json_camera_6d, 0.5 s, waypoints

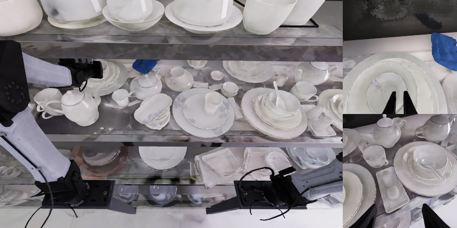R 627 10 486, 32 -28 90, 91 35 -22, 66. L -333 -220 700, 4 -45 89, 99 10 1, 12. Camera 566, 1 -58 -81
{"right": {"position": [0.627, 0.010, 0.486], "rotation": [0.252, -0.896, -0.364, 0.912, 0.347, -0.221], "gripper": 0.066}, "left": {"position": [-0.333, -0.220, 0.700], "rotation": [0.095, -0.885, -0.455, 0.995, 0.101, 0.011], "gripper": 0.012}}

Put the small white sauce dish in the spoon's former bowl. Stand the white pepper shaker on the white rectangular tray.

{"right": {"position": [0.626, 0.010, 0.486], "rotation": [0.252, -0.896, -0.364, 0.912, 0.346, -0.221], "gripper": 0.066}, "left": {"position": [-0.321, -0.253, 0.667], "rotation": [0.071, -0.768, -0.637, 0.997, 0.044, 0.057], "gripper": 0.012}}
